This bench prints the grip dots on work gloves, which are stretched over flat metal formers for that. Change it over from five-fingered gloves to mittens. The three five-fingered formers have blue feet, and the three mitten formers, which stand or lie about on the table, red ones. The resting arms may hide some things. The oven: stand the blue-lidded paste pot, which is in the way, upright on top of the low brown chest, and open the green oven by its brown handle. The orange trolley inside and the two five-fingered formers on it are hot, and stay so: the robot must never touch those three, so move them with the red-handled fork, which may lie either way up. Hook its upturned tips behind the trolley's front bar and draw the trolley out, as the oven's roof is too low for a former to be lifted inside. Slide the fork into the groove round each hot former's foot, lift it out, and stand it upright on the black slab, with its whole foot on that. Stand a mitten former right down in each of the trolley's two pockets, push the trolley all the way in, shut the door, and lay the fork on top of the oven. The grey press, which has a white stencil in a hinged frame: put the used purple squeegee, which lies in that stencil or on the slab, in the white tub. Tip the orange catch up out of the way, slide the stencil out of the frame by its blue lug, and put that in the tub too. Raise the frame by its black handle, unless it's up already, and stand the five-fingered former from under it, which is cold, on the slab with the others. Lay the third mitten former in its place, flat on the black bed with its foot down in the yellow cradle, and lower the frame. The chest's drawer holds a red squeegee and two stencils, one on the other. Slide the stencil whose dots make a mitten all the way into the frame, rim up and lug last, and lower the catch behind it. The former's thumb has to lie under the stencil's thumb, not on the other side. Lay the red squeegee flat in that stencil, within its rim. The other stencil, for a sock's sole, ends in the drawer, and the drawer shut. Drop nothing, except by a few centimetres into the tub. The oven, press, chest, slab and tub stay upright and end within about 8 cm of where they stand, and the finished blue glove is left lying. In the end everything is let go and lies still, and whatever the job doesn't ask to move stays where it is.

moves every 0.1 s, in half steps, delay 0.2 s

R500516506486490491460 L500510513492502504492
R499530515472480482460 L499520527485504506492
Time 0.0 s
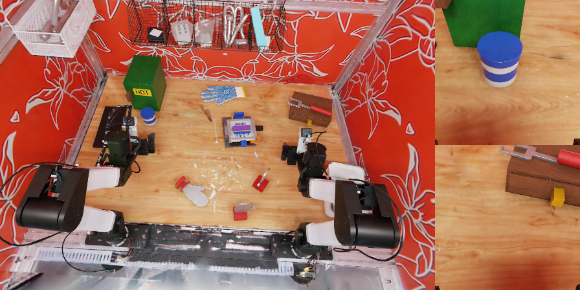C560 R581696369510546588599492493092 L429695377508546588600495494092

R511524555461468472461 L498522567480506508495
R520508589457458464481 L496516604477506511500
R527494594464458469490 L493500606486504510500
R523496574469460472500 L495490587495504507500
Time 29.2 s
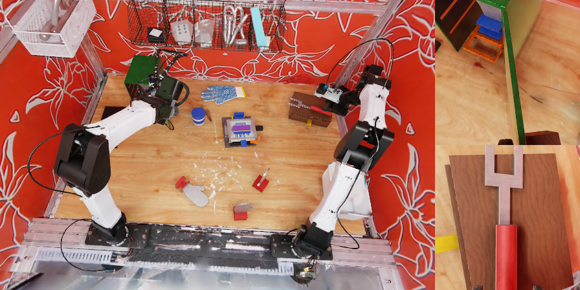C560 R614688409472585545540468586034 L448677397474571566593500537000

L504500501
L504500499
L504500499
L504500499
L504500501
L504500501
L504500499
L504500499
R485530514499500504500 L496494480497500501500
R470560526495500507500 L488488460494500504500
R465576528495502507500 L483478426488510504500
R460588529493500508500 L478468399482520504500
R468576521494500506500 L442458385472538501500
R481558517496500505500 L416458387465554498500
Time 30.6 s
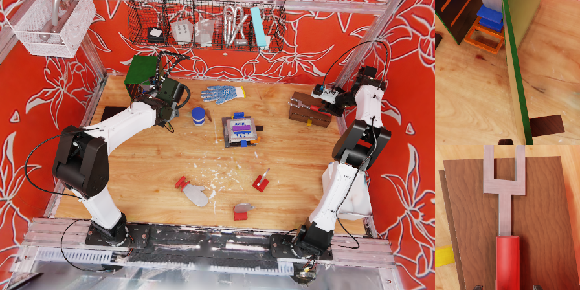C560 R612691411471584545541469586034 L449678394474572564593503536000

R491538507 L398466380467560497500
R491532501 L397472376470562496500
R501516504498502499500 L430482378480558495500
R510502508503502497500 L453484391487552494500
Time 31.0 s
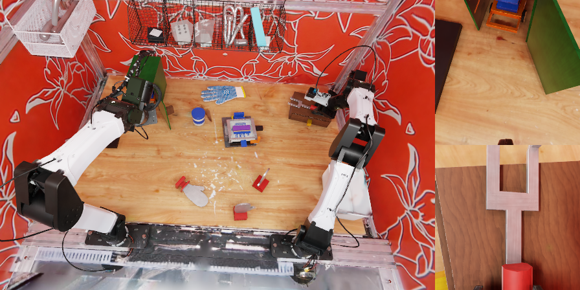C560 R608699414469585543541471586034 L435667377488580559599503517000

R510502508 L473494425495536496500
R510504508 L480496455499520497500
R506504506 L493504478501512498500
R506504506 L497508484499508497500
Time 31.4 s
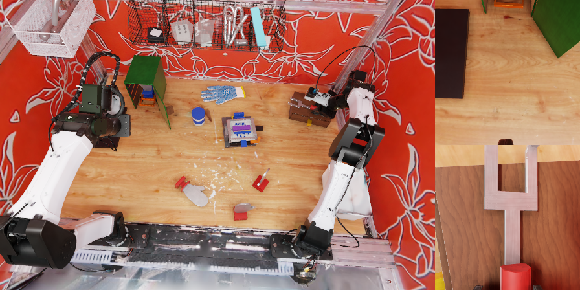C560 R609699414469585544541470586034 L424662364499582558600501500000

R505504504 L498508487499506497500
R505504504 L498504489
R505504504 L498504489
R505504504 L498504489
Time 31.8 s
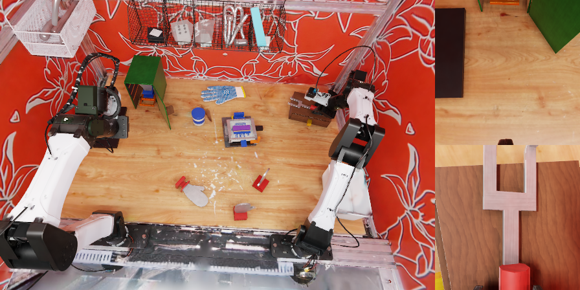C560 R609699414470584544541470586034 L424662363502582557600500496000

R505504504 L496504488
R505506504 L495504490
R503506503 L496504488
R503504503 L495504490
R503504503 L495504490
R505506504 L495504490
R505506504 L496504488
R502512507501502498495 L496504488
R499518508499502496495 L497502490
R501520509 L498502493
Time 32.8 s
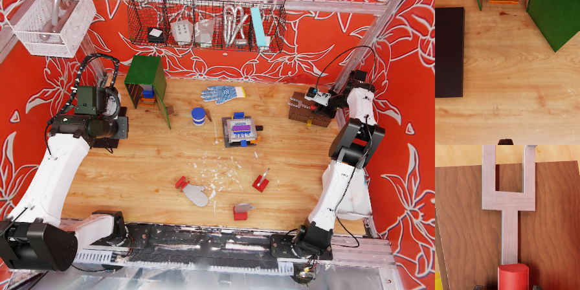C560 R609699414470584544541469586033 L424662363503582557600500496000

R502524507 L498502493
R501528504 L498502493
R501528504 L498502493
R499528502 L498502493
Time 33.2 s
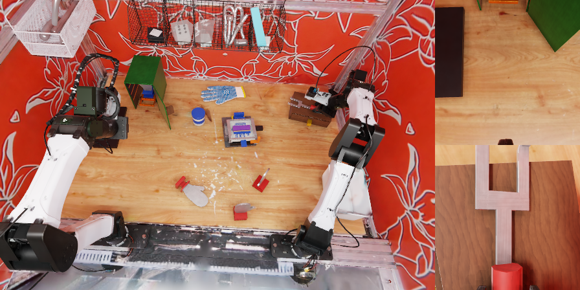C560 R609699415471584546541468585030 L424662362503582557600500495000

R503520499 L498502493
R505512498 L498502493
R505512498496502499491 L499500496
R505512498496502499491
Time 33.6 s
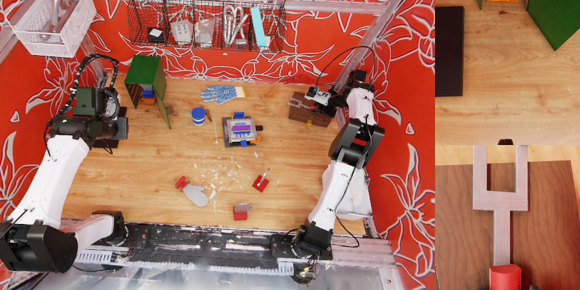C560 R609699415471584546541467585030 L424662362503582557600500495000

R506512500497502497483
R506512500499502497485
R506512500499502497486
R506512500499502497491
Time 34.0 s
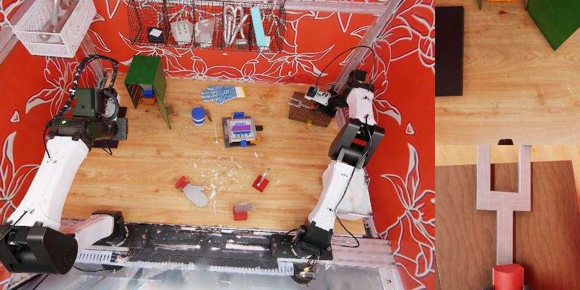C560 R609699415471584546541468585021 L423662362503582558600500495000

R504512499499502497491
R504512499499502497491
R504512499
R504512499
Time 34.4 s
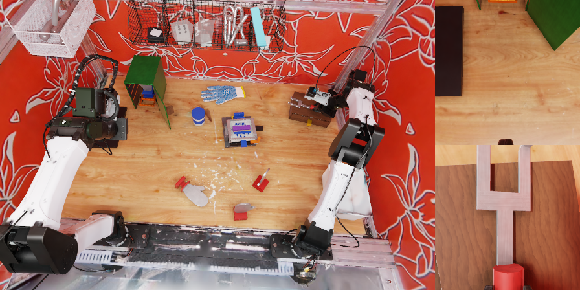C560 R609699415471584546541468585021 L424662362503582557600499495000

R506512500
R506512500
R504512499
R504512499
R504512499
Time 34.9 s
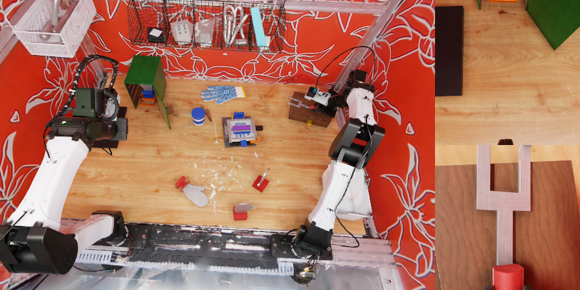C560 R609699415471584546541468585021 L424662361503582557600499495000

R506512500
R504512499
R504512499
R504512499
R504512499
R499482489499502497504
R496454482
R493442477501500498500
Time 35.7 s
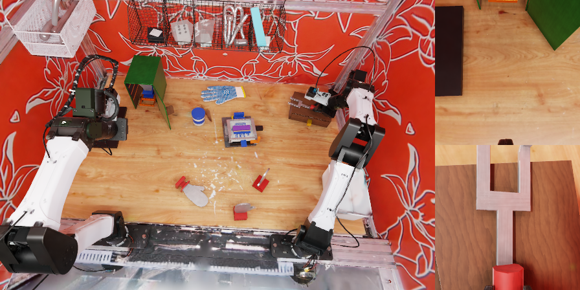C560 R609699415471584546541467585021 L423662361503582557600499495000

R492428474
R493430478
R494432487506500496500
R495444496508498496500
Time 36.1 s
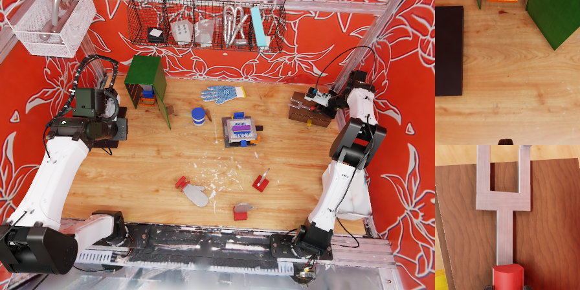C560 R609698413471585544542470586021 L423662361503582557600499495000

R496456499507498498500
R496460505508498501500
R494464504508498501500
R494464504508498501500
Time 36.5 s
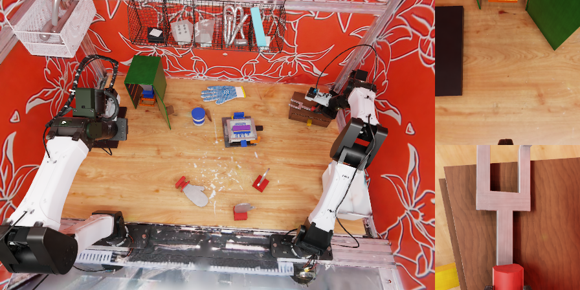C560 R609697412472586543542471586021 L423662361503582557600499495000

R494464504508498501500
R495460507508498501500
R495458507510498501500
R495458507508498501500
R495458507508498501500
R495458507508498501500
R495458507509498499500
R495458507509498499500
R495460507508498501500
R495460507508498501500
R495460507508498501500
R495462507508498501500
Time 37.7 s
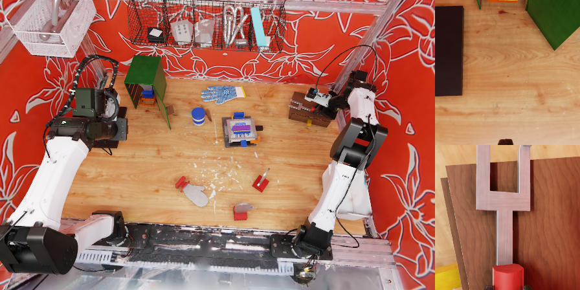C560 R608698411472586543542471586021 L423662361503582557600499495000

R496464505508498501500
R494468504508498501500
R494470504508498501500
R494470504506498500500
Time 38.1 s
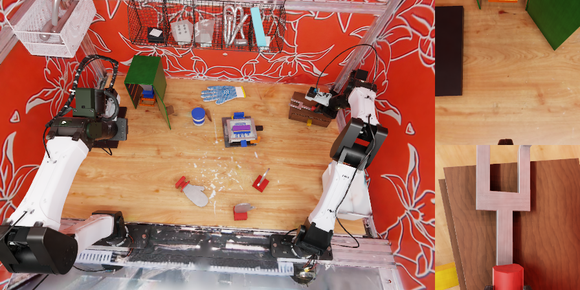C560 R609697412472586543542470586021 L423662361503582557600499495000

R494472504506498500500
R495474502506498502500
R495474502506498502500
R494474504506498502500
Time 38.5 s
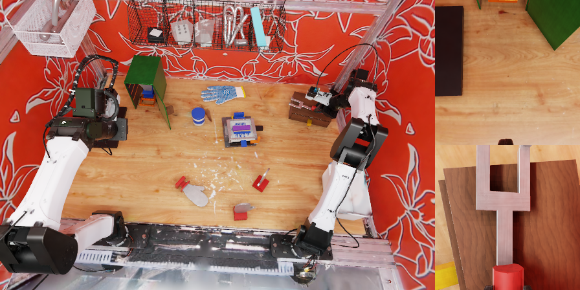C560 R609696412472585544542470586021 L423662361503582557600499495000

R495474502506498502500
R494474504506498502500
R494474504506498502500
R494474504506498502500
R494474504506498502500
R494476504506498502500
R495478502506498500500
R495480502
R496482501
R496484501
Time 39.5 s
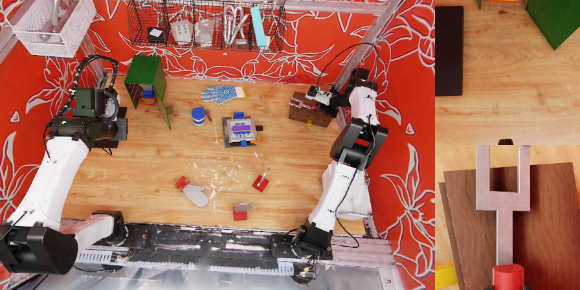C560 R608695412472585544542469585021 L423662361503582557600499495000

R496488501
R496490501
R496492501
R497490503
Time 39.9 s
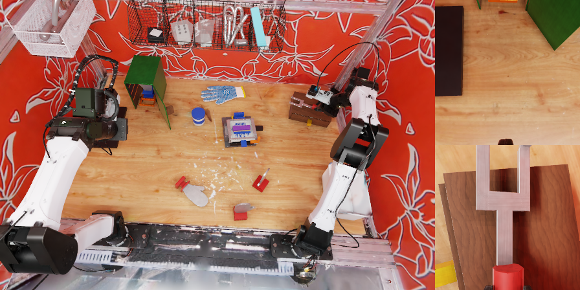C560 R609694412472585545542469585021 L423662361503582557600499495000

R497492503
R497492503
R497492503
R497492503
R497492503
R494480504504508499500
R493468508505518498500
R463440496507532498500
